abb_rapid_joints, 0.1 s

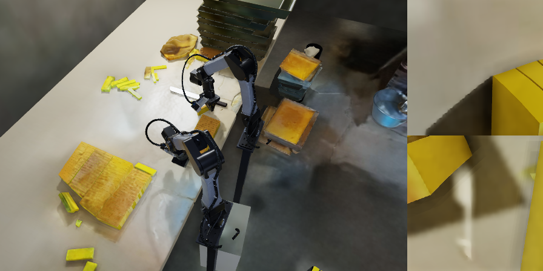R joints -17 105 61 -58 -2 -79, 247 -322 25, -19 9 -98, 86 -47 -21, 10. L joints -35 100 54 -34 17 -32, 232 25 27, -4 -34 -94, -8 -94 34, 0. Camera -130 682 1187, 24 -56 -79, -92 -39 0
T_ROB_R: MoveAbsJ [-17.4,105.1,61.2,-58.1,-1.8,-79.1], vmax, fine, tool0;
T_ROB_R: g_MoveTo 9.8;
T_ROB_L: MoveAbsJ [-35.4,99.9,53.9,-34.1,17.3,-32.0], vmax, fine, tool0;
T_ROB_L: g_MoveTo 0.0;

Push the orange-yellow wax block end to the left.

T_ROB_R: MoveAbsJ [-17.6,102.7,64.7,-64.0,-2.4,-79.1], vmax, fine, tool0;
T_ROB_R: g_MoveTo 9.5;
